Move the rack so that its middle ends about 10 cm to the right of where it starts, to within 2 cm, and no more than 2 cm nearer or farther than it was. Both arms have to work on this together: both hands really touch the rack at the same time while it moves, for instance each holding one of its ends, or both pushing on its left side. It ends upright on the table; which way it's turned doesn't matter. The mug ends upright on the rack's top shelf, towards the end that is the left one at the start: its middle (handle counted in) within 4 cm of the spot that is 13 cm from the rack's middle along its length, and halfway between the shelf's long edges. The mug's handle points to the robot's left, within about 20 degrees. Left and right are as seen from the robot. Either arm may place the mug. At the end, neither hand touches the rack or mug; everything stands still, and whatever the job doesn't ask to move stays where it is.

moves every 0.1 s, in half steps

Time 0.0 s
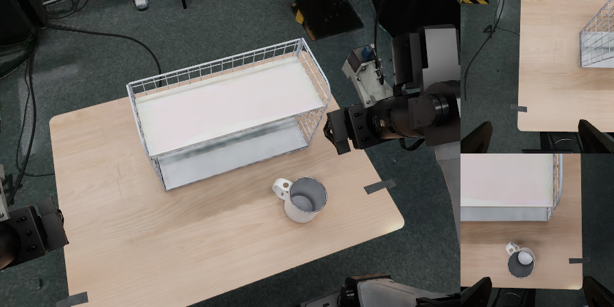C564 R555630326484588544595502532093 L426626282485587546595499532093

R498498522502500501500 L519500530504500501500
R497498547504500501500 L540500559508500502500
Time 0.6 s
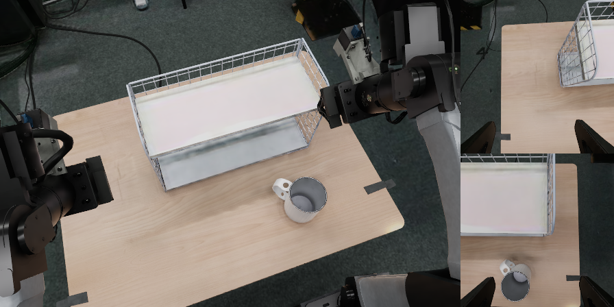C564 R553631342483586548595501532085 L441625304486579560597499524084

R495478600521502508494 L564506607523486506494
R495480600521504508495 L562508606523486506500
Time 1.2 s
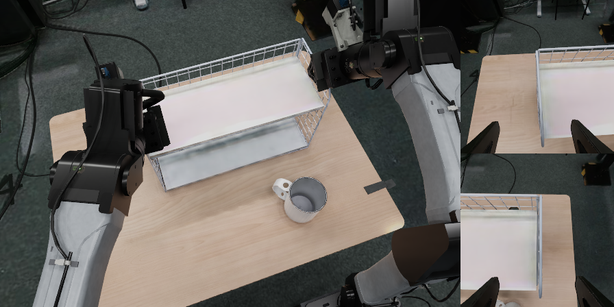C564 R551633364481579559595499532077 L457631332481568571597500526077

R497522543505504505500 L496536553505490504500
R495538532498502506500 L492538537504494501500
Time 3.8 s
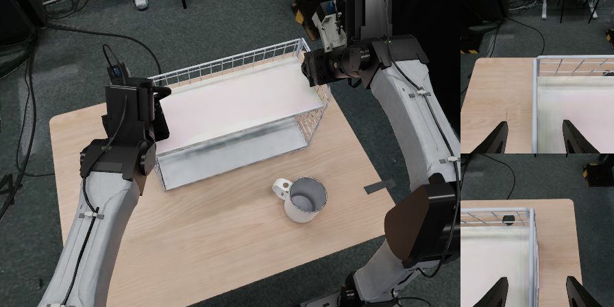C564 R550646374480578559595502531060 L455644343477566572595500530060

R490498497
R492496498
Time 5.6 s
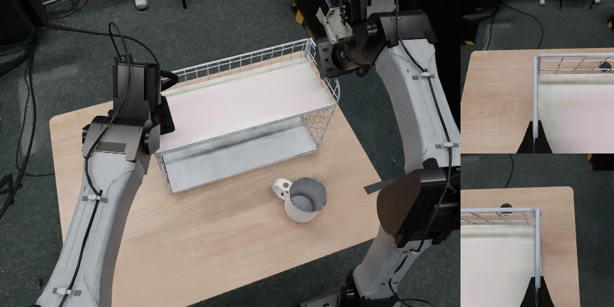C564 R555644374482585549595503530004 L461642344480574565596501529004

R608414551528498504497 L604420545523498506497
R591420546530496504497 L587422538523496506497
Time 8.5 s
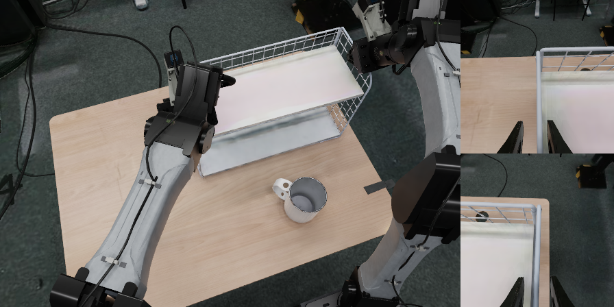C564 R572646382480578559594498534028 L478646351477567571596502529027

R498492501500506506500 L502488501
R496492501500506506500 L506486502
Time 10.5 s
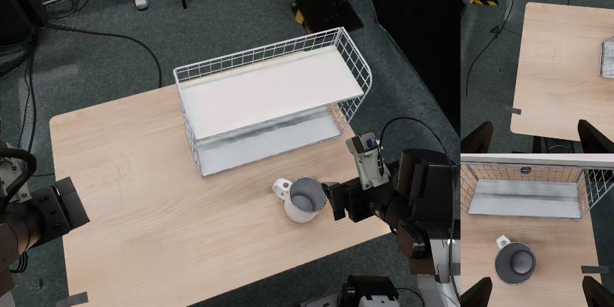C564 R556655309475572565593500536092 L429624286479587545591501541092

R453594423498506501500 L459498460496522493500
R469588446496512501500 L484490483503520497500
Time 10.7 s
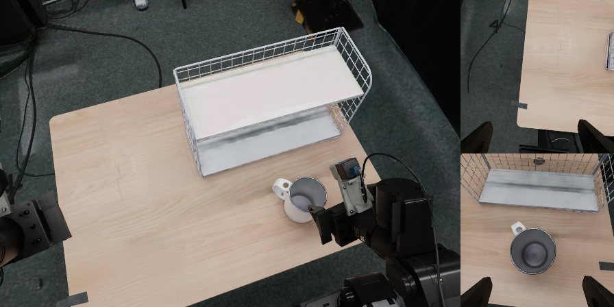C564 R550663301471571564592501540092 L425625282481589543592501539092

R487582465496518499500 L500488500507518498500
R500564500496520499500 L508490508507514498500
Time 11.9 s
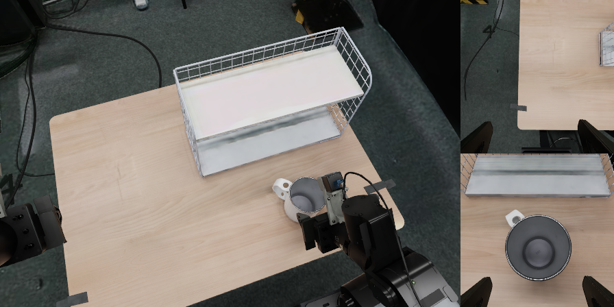C564 R548675302476572565595502533092 L426624283486588546595498532092

R500506500
hold
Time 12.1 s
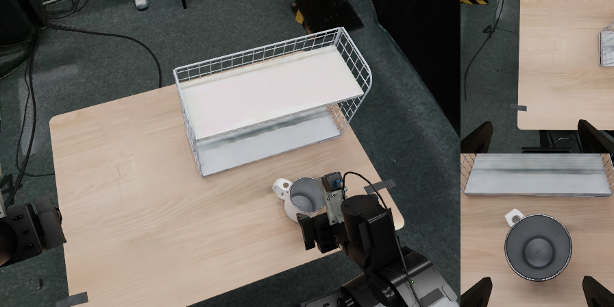C564 R548675302476572565595501533092 L426624283486588546595498532092

hold
hold
R496522515
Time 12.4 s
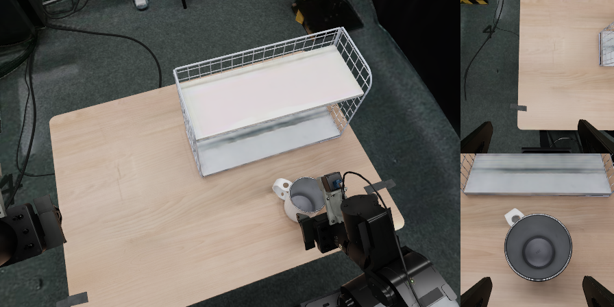C564 R548675302476572565595501533092 L426624283486588546595498532092

R492544529
R490562535
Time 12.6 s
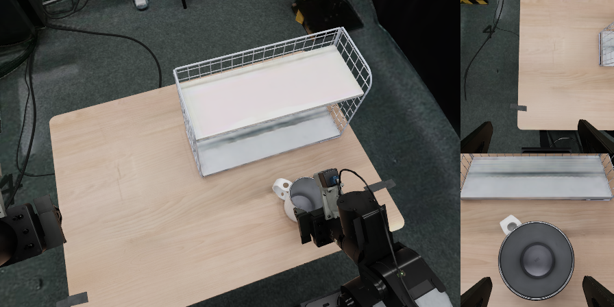C564 R548679307477571567595501532092 L426624283486588546595498532092

R488562536495498496500
R487548534
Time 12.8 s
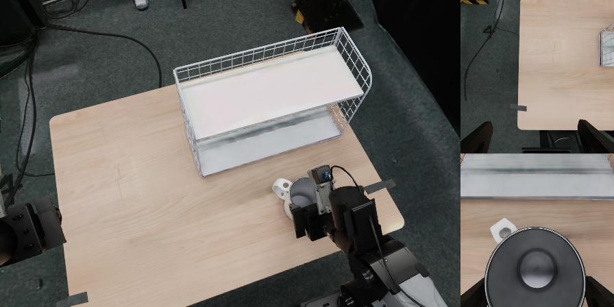C564 R546684311477571566595501532092 L426624283486587546595498532092

R490538530
R492524523
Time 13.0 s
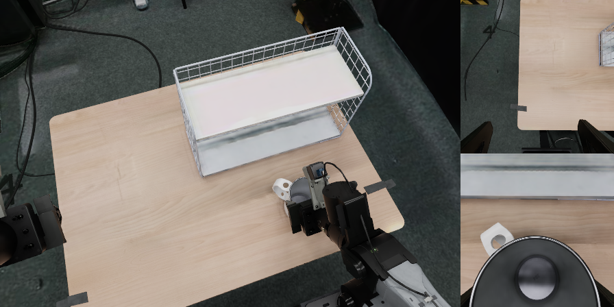C564 R545687313478572566595500532092 L426623283486587547595498532092

R493516519
R495508509
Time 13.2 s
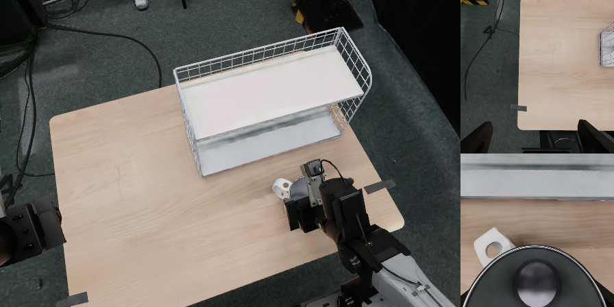C564 R545688315478573565595500532092 L426623283486587547595499532092

R498502506
R499498502499498502460
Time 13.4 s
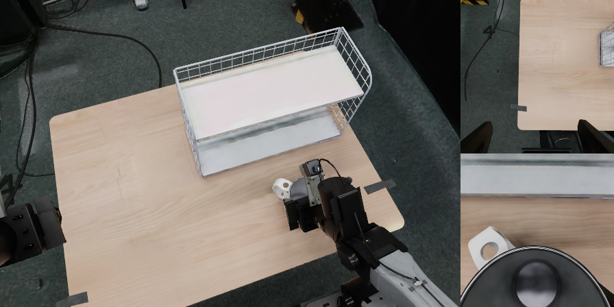C564 R545689315478574564595500532087 L426623283486587547595499532092

R498496501501498502460
R498494501501498502460
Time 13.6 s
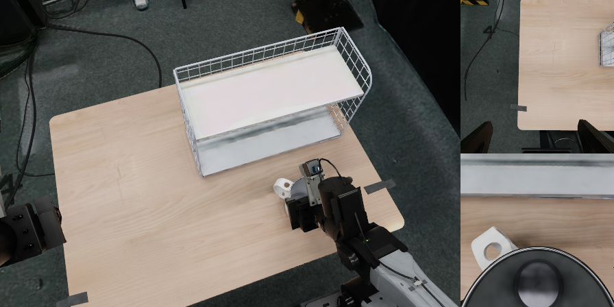C564 R545689315478574564595500532082 L426623283486587547595499532092

R499494502502498501460
R499494502502500501460
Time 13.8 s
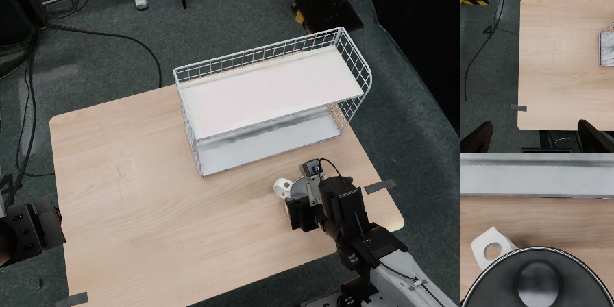C564 R545689315478574564595500533082 L426623283486587547595499532092

R498456501502494501490
R496416501502490501490
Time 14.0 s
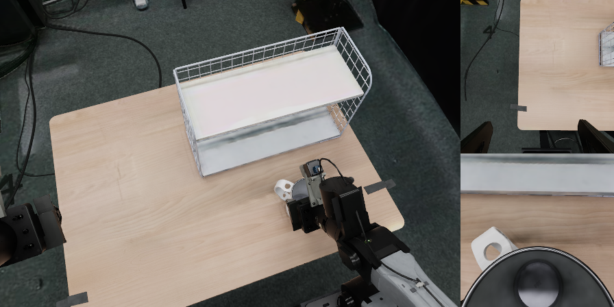C564 R545689314478575563594500533082 L426623283486587547595499532092

R486372513505482504490
R473334530514476508490
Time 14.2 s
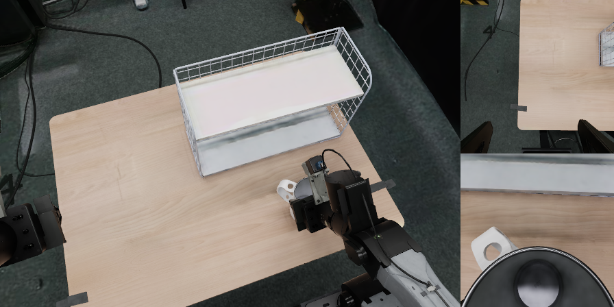C564 R546684312478578558594500535082 L426623283486587547595499532092

R461324537516468509490
R456334533513462506490
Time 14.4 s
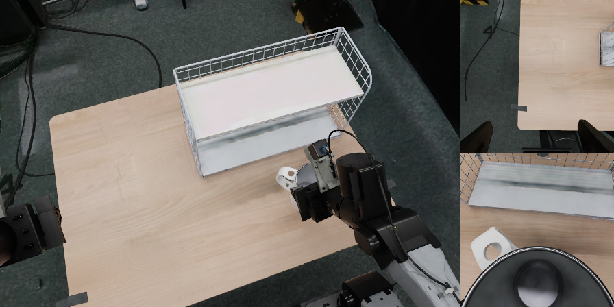C564 R543668315471576559590501543082 L426623282486587546595499532092

R447342533511458505490
R441348534509456505490
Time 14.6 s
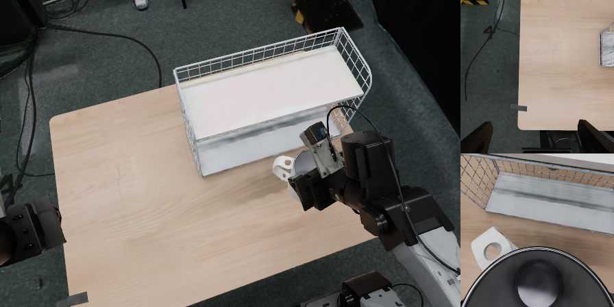C564 R540657318466576555586502551082 L426623282486587546595499532092

R434350538511452505490
R428352542511452507490
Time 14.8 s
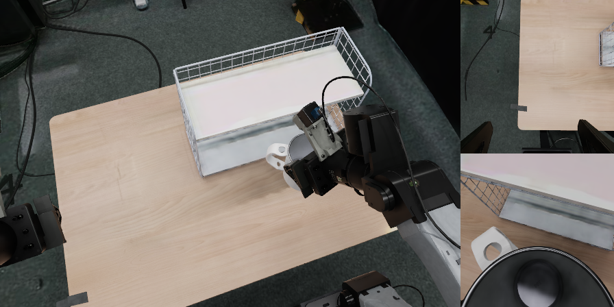C564 R536647321460576551580502560082 L426623282486587546595499532092

R420364550511452507490
R412376555511452507490
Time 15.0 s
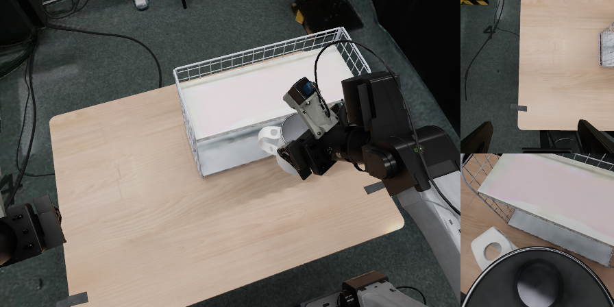C564 R531637327455576547573502568082 L426623282486587546595499532092

R403396567509452507490
R397412571509450507490
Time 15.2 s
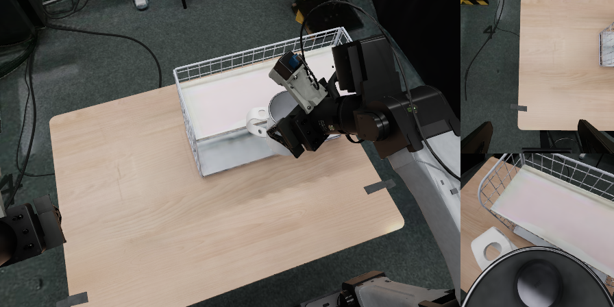C564 R524630333450576542566502575082 L426623282486587546595499532092

R393440580509454507490
R394458585509456507490
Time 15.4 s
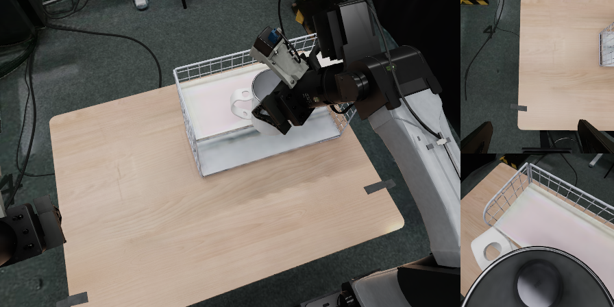C564 R517628342446575537558502582082 L426624282486587546595499532092

R396478583507462506490
R402490583507466506490
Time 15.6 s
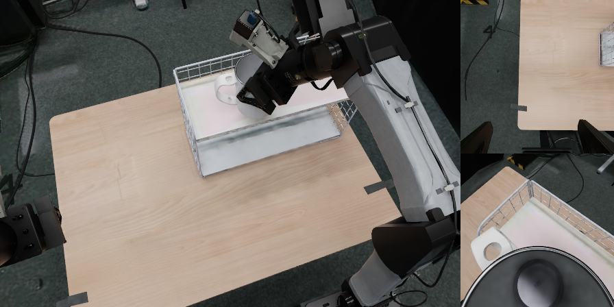C564 R510628351443575532551502586082 L426624282486587546595499532092

R419502567507474506490
R434510552506480508490
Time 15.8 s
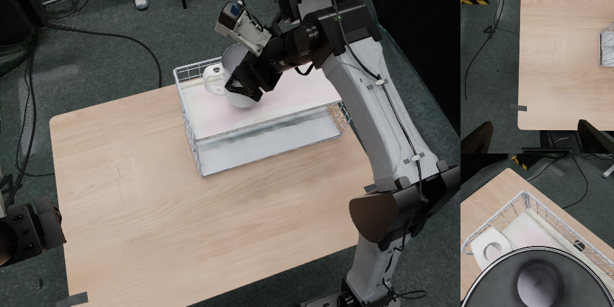C564 R506630357442575530547502588082 L426624282486587546595499532092

R454498523504486507490
R466482503506490508490
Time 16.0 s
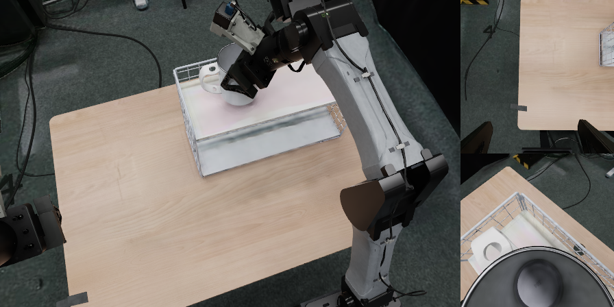C564 R503634361441576528545503589082 L426624282486587546595499532092

R473470493506492508490
R474468489506492508490
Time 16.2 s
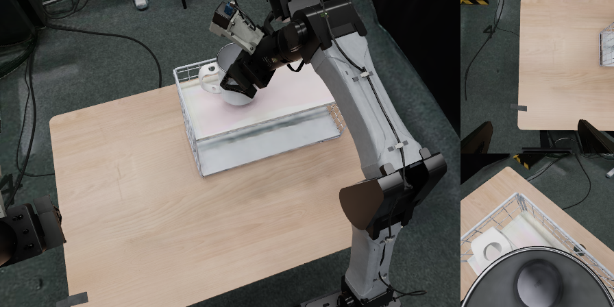C564 R503634361441576528545503589082 L426624282486587546595499532092

R476468489506492508490
R476474489507492506490
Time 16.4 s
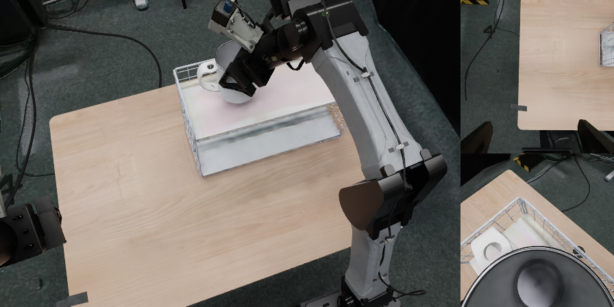C564 R502632360440574528544502590082 L426624282486587546595499532092

R480480490503494505490
R488488492
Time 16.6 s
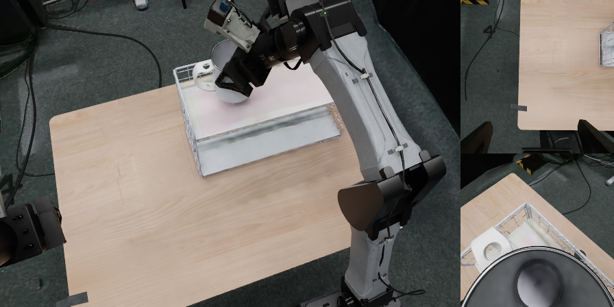C564 R500630360438573528542501591082 L426624282486587546595499532092

R496494499
R500504500
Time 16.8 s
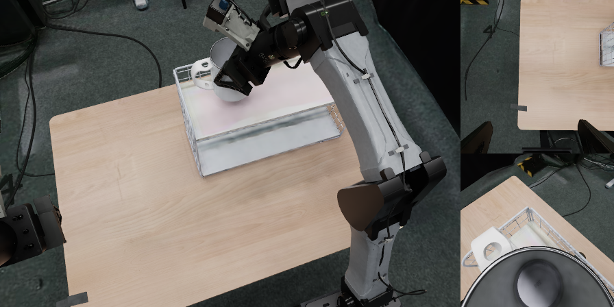C564 R500629359437572528542501591082 L426624282486587546595499532092

R502506501
R501506502
